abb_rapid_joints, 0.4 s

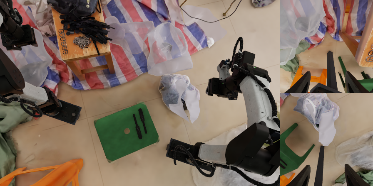R joints 0 94 65 -62 0 -10, 278 -309 462, -1 0 -100, 18 -98 0, 58. L joints 41 88 63 -64 0 5, 197 478 475, -1 0 -100, 58 -81 0, 59. Camera -4 4 1239, 22 -2 -98, 32 -94 9
T_ROB_R: MoveAbsJ [0.2,94.0,65.0,-61.7,0.1,-10.4], vmax, fine, tool0;
T_ROB_R: g_MoveTo 58.3;
T_ROB_L: MoveAbsJ [40.7,88.3,62.7,-64.5,-0.1,5.0], vmax, fine, tool0;
T_ROB_L: g_MoveTo 59.0;

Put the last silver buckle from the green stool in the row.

T_ROB_R: g_MoveTo 58.5;
T_ROB_L: MoveAbsJ [43.2,87.5,63.2,-66.3,-0.4,9.9], vmax, fine, tool0;
T_ROB_L: g_MoveTo 59.6;
